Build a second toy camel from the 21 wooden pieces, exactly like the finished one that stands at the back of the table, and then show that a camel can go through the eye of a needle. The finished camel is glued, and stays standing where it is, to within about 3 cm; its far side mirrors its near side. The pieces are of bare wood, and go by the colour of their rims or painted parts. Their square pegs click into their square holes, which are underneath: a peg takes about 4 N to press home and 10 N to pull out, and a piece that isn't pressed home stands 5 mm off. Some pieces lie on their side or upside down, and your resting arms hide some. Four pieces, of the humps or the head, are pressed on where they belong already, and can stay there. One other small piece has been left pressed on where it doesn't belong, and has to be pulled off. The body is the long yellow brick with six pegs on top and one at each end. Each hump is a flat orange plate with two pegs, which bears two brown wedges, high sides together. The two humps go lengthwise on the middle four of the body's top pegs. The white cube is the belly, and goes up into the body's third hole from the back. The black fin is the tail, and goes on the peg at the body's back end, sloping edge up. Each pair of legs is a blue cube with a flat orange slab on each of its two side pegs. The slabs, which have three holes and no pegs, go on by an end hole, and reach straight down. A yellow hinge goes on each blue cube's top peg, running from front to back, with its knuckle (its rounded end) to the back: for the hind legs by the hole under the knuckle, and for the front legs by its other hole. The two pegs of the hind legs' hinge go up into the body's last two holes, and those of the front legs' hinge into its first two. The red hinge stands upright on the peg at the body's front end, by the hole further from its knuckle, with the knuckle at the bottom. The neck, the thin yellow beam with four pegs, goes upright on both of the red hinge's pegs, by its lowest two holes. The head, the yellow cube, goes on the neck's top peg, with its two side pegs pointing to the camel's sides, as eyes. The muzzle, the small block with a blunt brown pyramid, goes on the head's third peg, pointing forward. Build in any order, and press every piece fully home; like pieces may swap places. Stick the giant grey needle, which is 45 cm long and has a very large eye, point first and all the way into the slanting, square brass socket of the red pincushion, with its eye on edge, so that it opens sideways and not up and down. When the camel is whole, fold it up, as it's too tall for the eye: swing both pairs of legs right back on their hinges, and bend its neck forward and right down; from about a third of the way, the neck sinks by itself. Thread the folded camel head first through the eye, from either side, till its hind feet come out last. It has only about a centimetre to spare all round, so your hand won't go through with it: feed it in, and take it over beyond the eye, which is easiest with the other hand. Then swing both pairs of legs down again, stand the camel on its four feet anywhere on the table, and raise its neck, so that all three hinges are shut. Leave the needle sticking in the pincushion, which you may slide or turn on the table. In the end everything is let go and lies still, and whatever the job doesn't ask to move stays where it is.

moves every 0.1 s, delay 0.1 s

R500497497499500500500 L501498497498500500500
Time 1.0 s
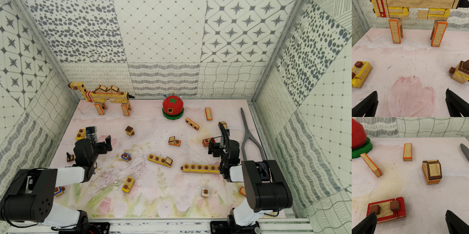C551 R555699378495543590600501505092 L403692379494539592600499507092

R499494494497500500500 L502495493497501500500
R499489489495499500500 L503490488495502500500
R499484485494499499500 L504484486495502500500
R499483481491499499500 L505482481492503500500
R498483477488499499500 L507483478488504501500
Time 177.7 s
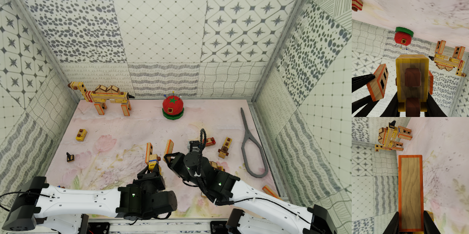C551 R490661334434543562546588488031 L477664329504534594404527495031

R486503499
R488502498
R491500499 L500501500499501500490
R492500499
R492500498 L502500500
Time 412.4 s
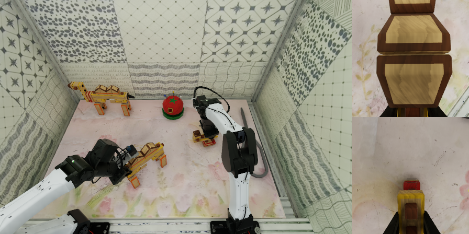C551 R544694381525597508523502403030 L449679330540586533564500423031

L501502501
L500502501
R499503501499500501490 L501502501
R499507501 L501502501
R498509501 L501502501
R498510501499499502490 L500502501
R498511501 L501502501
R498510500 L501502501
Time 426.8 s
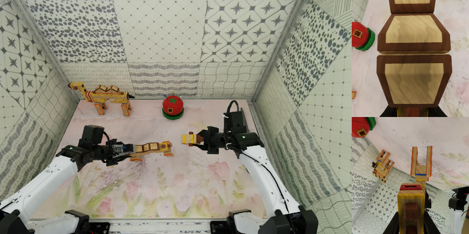C551 R516655350426557535495548412031 L448676348562570537513537408031

R484482497507497507490 L511459512514503490490
R484483498507497506490 L511459512514503490490
R485483499507498505490 L512459512514503490490
R489483499507498505490 L512459512514503490490
R492483500506499504490 L512459512514503490490
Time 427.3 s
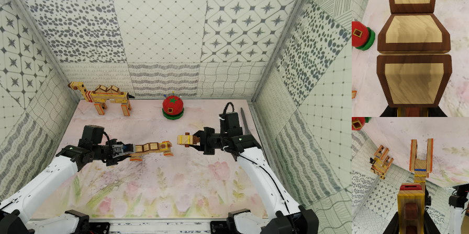C551 R512655349424555534496548412031 L448676349562570537513537408031

R494483500507499504490 L511459512514503490490
R494483500507499504490 L512459512514503490490
R494483500507499504490 L511460511514503491490
R494484500506499503490 L511461511513503491490
R495484499506499503490 L511462510513503491490
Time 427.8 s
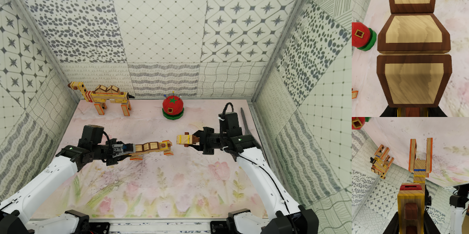C551 R512655350424555534495548412031 L448675349562569538514538409031

R495484499506499503490 L511462510513504491490
R494484499506499503490 L511462510513504491490
R494484499506498504490 L511462510513504491490
R494483499506498504490 L511462510513504491490
R494483499506498504490 L511462510513504491490
R494483499506498504490 L511464510512503492490
R494483499506498504490 L509471508510503493490
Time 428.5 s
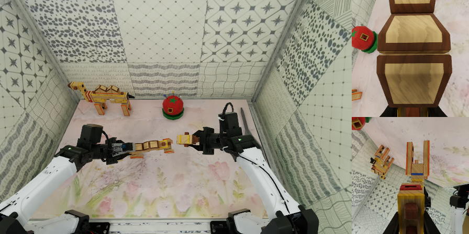C551 R512655350424555535495548412031 L450670350565564541514543411031

R494483499506498504490 L506484505506502495490
R495484499506498503490 L503494502502501497490
R495487498505498503490 L502498501
R497491499503499502490 L501499501
R497494500 L502499501
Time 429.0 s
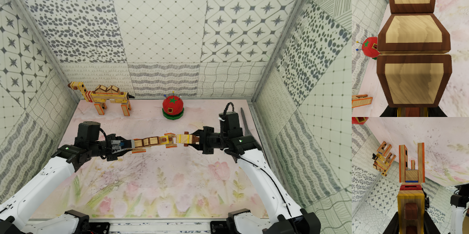C551 R511653350423552536494552415031 L451666351568560543514547413031

R498495500 L501499501
R498496500 L501499501
R498496500 L501499502
R498496500 L502499501
R498496500 L502499501
R498496500 L501499501
R496496499 L501499502
R493497498 L501499502
R492498498501499501490 L501499501
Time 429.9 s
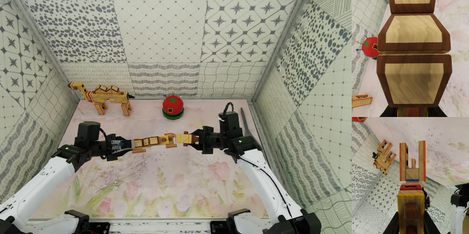C551 R510652349422551536495552415031 L451666351568560543514547413031

R493499498 L501499501
R495500499501500500490 L501499501
R497502500 L501499501
R500503501 L501499501
R502504502
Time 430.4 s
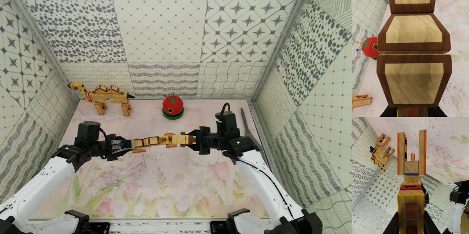C551 R507650348420549534496553415031 L451666351568560543514547413031

R502505502
R502505502
R502505502
R502505502 L500502500
R502505502 L500502499
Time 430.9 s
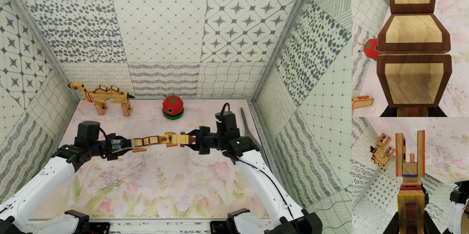C551 R507650348420549535496553415031 L452665352569558543514547413031

R502504501 L500502499
R502502501 L500502500
L499502500
L499502500
L499502500
L500502499
L500502499
L500503499
L499502500
L499502500
L499503500
L500502499
L500502499
L500503499
L499502500
L499503500
L499503500
R500498500500500499490 L500503499
R501495501501500498490 L500503499
R501495501 L500503499
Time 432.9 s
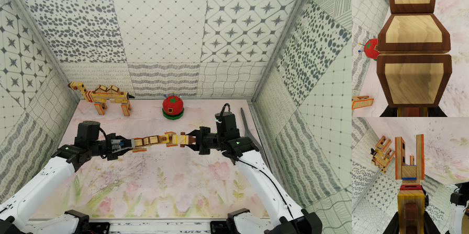C551 R507652348421551535495552415030 L452665352569558543515547413031

R501494502 L499503500
R500492503 L499503500
R500492503 L499503499
R499492503 L500503499
R499492503 L500503499
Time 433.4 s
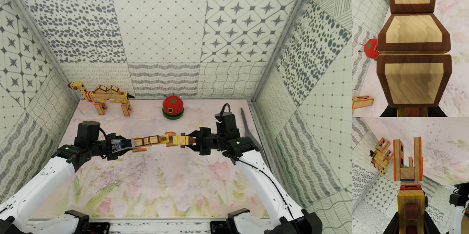C551 R508652348422552535496552415030 L452665352569558543515547413031

R499492503 L499503499
R500492503 L499503500
R499492503 L499503500
R499492503 L499503499
R499492503 L499503499
R499492503 L500503499
R499492503 L500503499
R499492503 L499503499
R499492503 L499503500
R499492503 L499503500
R499493503 L500503499
R500496502 L499503499
R500496502 L499503499
R499496502 L499503500
R499496502 L500503499
R499496502 L500503499
R499496502 L499503499
R499496502 L499503500
R499496502 L499503500
R500495503 L500503499
R500494503 L500503499
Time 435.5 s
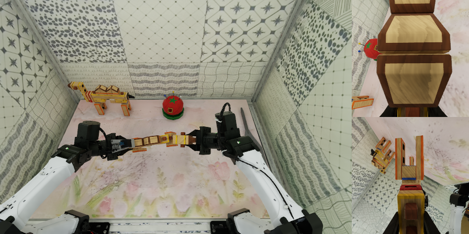C551 R508651348422551536496553415030 L452665352569558543515547413031

R499496503 L499503499
R499498502 L499503500
L499503500
L499503499
R499500502 L499503499
R499500502 L500503499
L500503499
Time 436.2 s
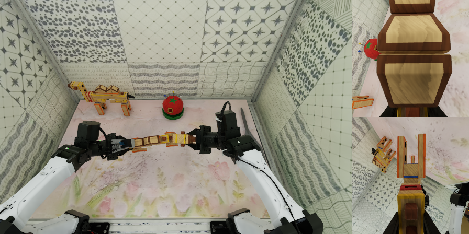C551 R508650349422551536496554416031 L452665352569558543515547413031

L499503499
L499503500
L499503500
L499503499
L499503499
L500503499
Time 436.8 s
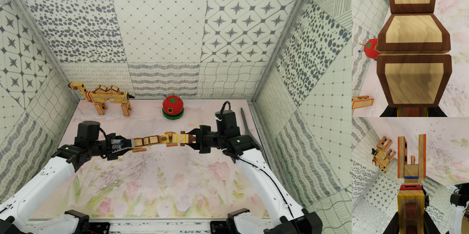C551 R507650349422551536496554416030 L452665352569558543515547413031

L500503499
L499503499
L499503500
L499503500
L500503499
L499503499
L499503499
L499503500
L500503499
L500503499
L499503499
L499503500
R498501499 L499503500
R496501499 L499503500
R494502500 L499503500
R493503500 L499503500
R493503501 L501501499
R494504501499501501490 L503500498500502500490
R496505503 L504498497500503499490
R498506505 L505497497501503499490
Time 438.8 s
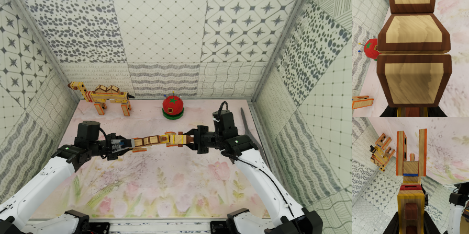C551 R505649349421550535498555416030 L452665352569558543515547413031

R501508509499504499490 L509495492501507497490
R504509514500506498490 L514492487501510495490
R506509516501507497490 L517490483501513494490
R507508518501508497490 L519489480501515493490
R505508516500502499490 L519489480502515493490
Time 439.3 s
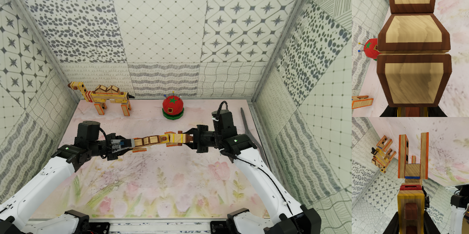C551 R505651350423552537497555416030 L452665352569558543515547413031

R503508516499496500490 L518489481502515494490
R502508516498491501490 L518488481502515494490
R500507515498488502490 L519488481503515494490
R498505510498486503490 L518489483503514494490
R497502505498485504490 L516490486503513495490
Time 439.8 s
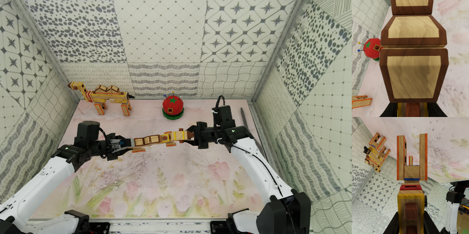C551 R505653354418551524506549413030 L452665352569558543516546413031

R495500500498486505490 L514491489503511496490
R493499494498486506490 L512492492503509497490
R490497489498488506490 L512491494504508497490
R488496486497490506490 L511490496504507497490
R490496487497492506490 L511490497504506497490
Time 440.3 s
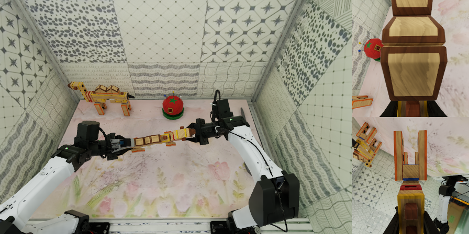C551 R505654355414550513514547413030 L452665352569558543516547413031

R489496487497493506490 L513487496505507496490
R487496486497493506490 L515485495505508495490
R486496486497492506490 L517483494506509494490
R485497485497492506490 L519481494506510493490
R484497485497492506490 L520478493507511492490
R484497485497492506490 L521478493507511492490
R484497485497492506490 L521478493507511492490
R484497485497492506490 L520478493507511492490
R484497485497492506490 L520478493507511492490
R484497485497492506490 L521478493507511492490
R484497485497492506490 L521478493507511492490
R484497485497492506490 L520478493507511492490
R484497485497492506490 L520478493507511492490
R484497485497492506490 L521478493507511492490
R489498490498494505490 L515484495505509494490
R493499494499497503490 L510489497503506496490
R501498497499498501490 L505495499502503498490
R508498500500500500490 L501499501500500500490
R508498500 L501500500
R508499499
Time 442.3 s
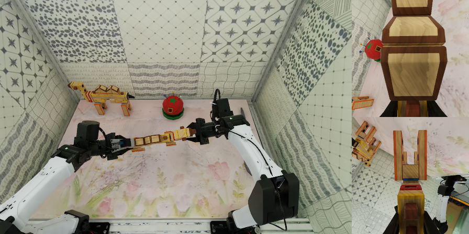C551 R505653355414550512516548414030 L452664352570557544516548413031

R509500499
R509498495500505500490
R506497491500509500490
R504497488500510500490
R504496488501511499490
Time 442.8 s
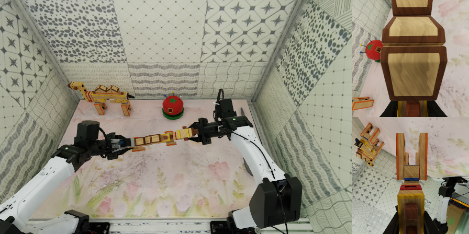C551 R508651354415550518511551414030 L452664352570557544516547413031

R503497492500512499490
R502502493499511499490
R501502493499511499490
R502502494499511499490
R502503496499509499490
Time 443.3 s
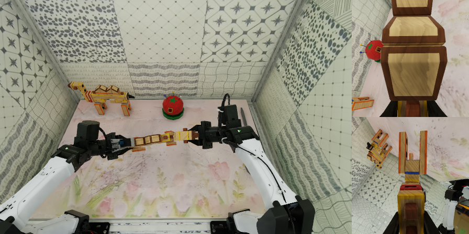C551 R508649351418550529502554416030 L452664352570557544516547413031

R502504498499507500490
R502506500498505500490
R501507499497503500490
R500506498
R500506497
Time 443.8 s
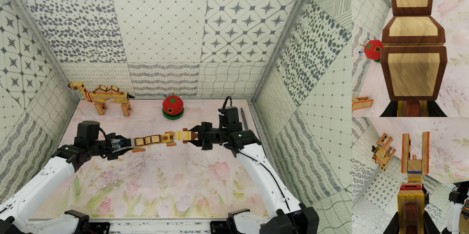C551 R509648351420550533499554416030 L452664352570557543516547413031

R500505497
R500505497
R500506497
R500506497
R500505497
R500506497
R500506497
R500506497
R500506497
R500506497
R500505497
R500502498
hold
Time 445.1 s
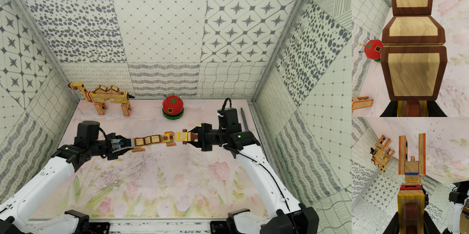C551 R509650350420551533498552415030 L452665352570557543515547413031

hold
hold
hold
hold
R497502500
R494504500500501499490 L500499501
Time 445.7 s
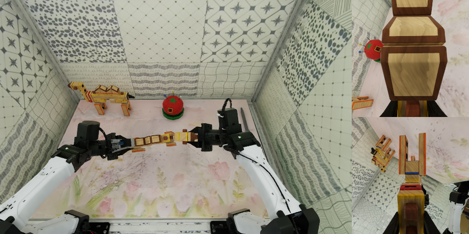C551 R509650350420550533498552415030 L452665352570557543515547413031

R493504500
R493503501
R494501502
R494500503
R495500502501500501490 L502498500501501499490
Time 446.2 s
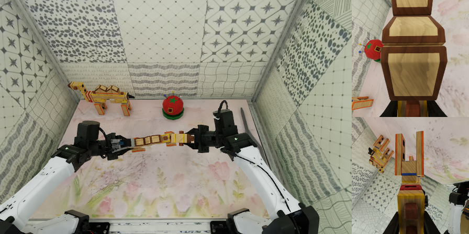C551 R506651350421552533498552414031 L452665352569557543516547413031

R494499501 L504496500
R495499502 L506494498501503497490
R496499502 L507493496501505496490
R498500507501500500490 L512490491502509495490
R500502512502502499490 L517487486502512493490
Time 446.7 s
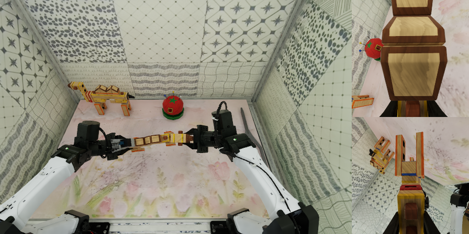C551 R505652350422552534497552415030 L451665352569558544516547413031

R502502515503503498490 L520485483502514492490
R504503518503505498490 L522484479502517491490
R502503518502499499490 L521484480502516491490
R501504518500493501490 L521484481502515491490
R498504517499487502490 L521483481502515490490
R496501515499484504490 L522481481502516490490
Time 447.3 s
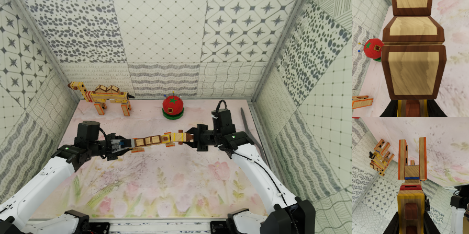C551 R506655354421553530500549413030 L451665352569558543515547413031

R495497510500483505490 L521483483503515491490
R493495505500482506490 L519484486503514491490
R491492499499482507490 L517484489503512492490
R489491495498483508490 L515485492503510493490
R488489491498486509490 L515484495504508493490
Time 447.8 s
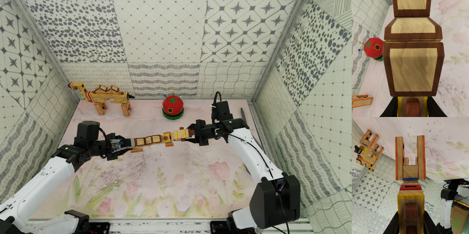C551 R505656356416552515513547413030 L451665352569558544516546413031

R486488487497488509490 L515483497505508493490
R486488486497490509490 L515483497505507493490
R485488486496490509490 L517481497505508492490
R483488486496490509490 L518478496506509491490
R482489485496489510490 L520476495506510490490
R481489484496489510490 L522474494507511490490
R480489484496489510490 L524472494508512489490
R480489484496489510490 L524471494508512489490
R480489484496489510490 L524472494508512489490
R480489484496489510490 L524472494508512489490
R480489484496489510490 L524472494507512489490
R480489484496489510490 L524472494507512489490
R480489484496489510490 L524472494508512489490
R480489484496489510490 L524472494508512489490
R480489484496489510490 L524472494508512489490
R480489484496489510490 L524472494508512489490
R486492489497492507490 L518479496506509492490
R492496494498495504490 L512486498504506494490
R499497497499497502490 L507492499502504497490
R504498499500499501490 L504496500501502498490
R508499501 L501499500500500500490
R510498501
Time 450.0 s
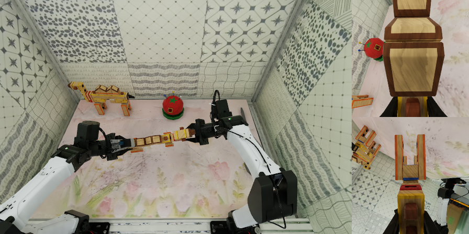C551 R505656356415552513515547413030 L451665352569558544515547413031

R510498500 L502499500
R508496502498495498490
R505493504497490496490 L501498501
R503493504497490496490 L501499501
R504498500495489495490 L501498501
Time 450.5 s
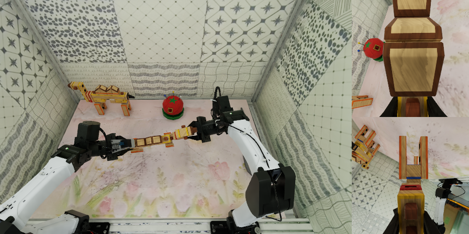C551 R507654360416554509522548415030 L452665352569559543515547413031

R505501495493488494490 L501498501
R505500498493489494490 L501498501
R505501497493489495490
R506504492493493496490
R505504491494495498490 L501498501
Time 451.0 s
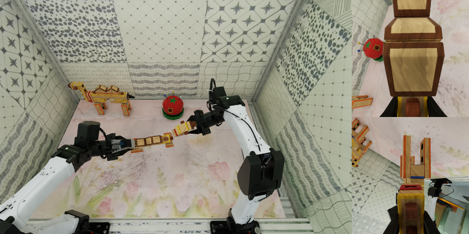C551 R507653361419559498535545418030 L452665352569559543515547413031

R505503491494497499490
R504502494495498500490
R504502496496499500490 L500499501
R503502498496499500490 L500499501
R503502498496500500490
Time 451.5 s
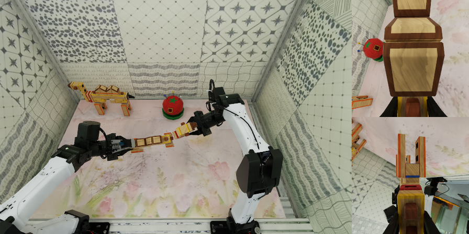C551 R507653360420560496537544418031 L452665352569559543515547413031

R503502498496500500490
R503501498496500500490 L500499501
R503501498496500500490
R503501498496500500490
R503501498496500500490
R503501498496500500490
R503501499496500500490
R502501500
hold
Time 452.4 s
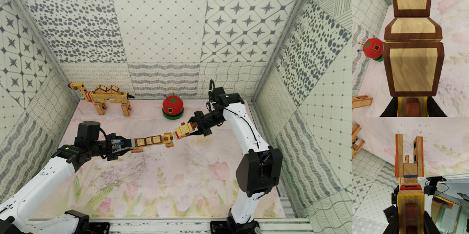C551 R508653359421560494537541417031 L452665352569559543515546413031

hold
hold
hold
hold
hold
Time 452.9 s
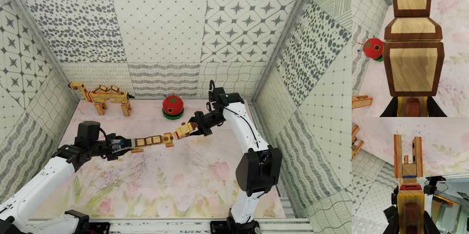C551 R508654359421560493538540417031 L452665352569558543515547413031

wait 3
R495500499
R491501498501500500490
R489502498
R489503498
R489503495 L502498500500501499490
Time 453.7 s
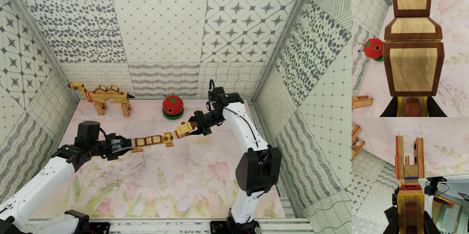C551 R507654360420560494537541417031 L452665352569558543515547413031

R490502494 L503497500501502498490
R493502494499500500490 L504494500502502498490
R495503493 L505491500503502497490
R498508492498500497490 L507481503506503494490
R501514490497500495490 L509472506509503492490
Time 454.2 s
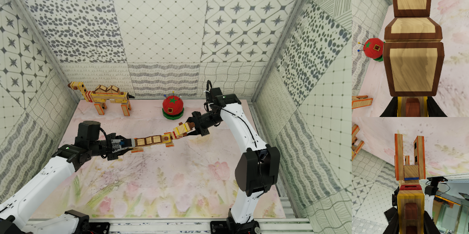C551 R505655360420560494537541416030 L452665352568559543515547413031

R502516489496500493490 L510465507511503490490
R504519488495500491490 L511458509513503489490
R503519489495502496490 L511459509513503489490
R502521489495503502490 L511460508513504489490
R502521489495505506490 L512460507513504489490
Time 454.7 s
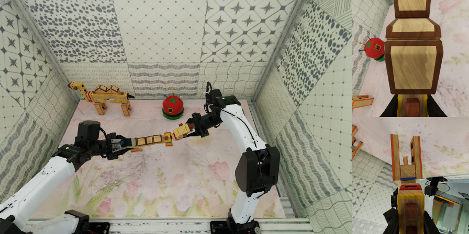C551 R506658359419558494535540415031 L452665352569558544515547413031

R500519490495505508490 L513459507512504489490
R497514491497505510490 L512464506511503490490
R494510492498504511490 L510469506510503491490
R492504492499503511490 L509475505508503492490
R491499493499502511490 L508480503506503494490
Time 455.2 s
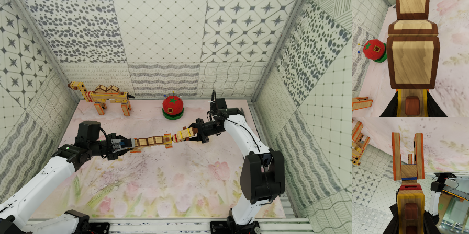C551 R506661358410544499522544413031 L452665352569558543515547413031

R491498493499501508490 L508480503506503494490
R489494492500499507490 L509484500505504494490
R488490491501497507490 L510487498504505495490
R488489490501497506490 L511488497503506495490
R486490488500496506490 L513486496504507494490
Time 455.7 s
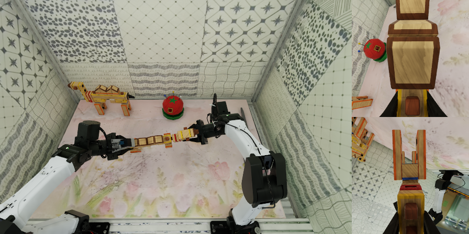C551 R505661359408539501518545413031 L452665352569558543516546413031

R485490487500495505490 L515484495505508494490
R484490485500495505490 L517482494506509493490
R483490484500494505490 L519480493506511492490
R482491483500494505490 L520479493507511492490
R482491483500494505490 L520479493507511492490
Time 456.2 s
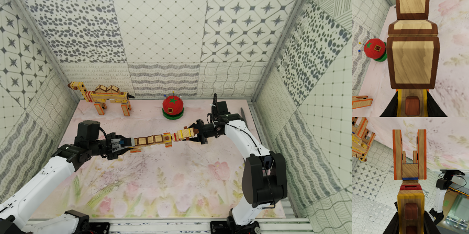C551 R505661359408539502517545412031 L452665352569558543516546413031

R482491483500494505490 L520479493507511492490
R482491483500493505490 L520479493507511492490
R482491483500493505490 L520479493507512492490
R482491483500493505490 L520479493507512492490
R482491483500493505490 L520479493507512492490
R482491483500493505490 L520479493507512492490
R482491483500493505490 L520479492507512492490
R481491482500493506490 L522477492508513491490
R481491482500493506490 L524475491508514490490
R480490481500492506490 L526473490508515489490
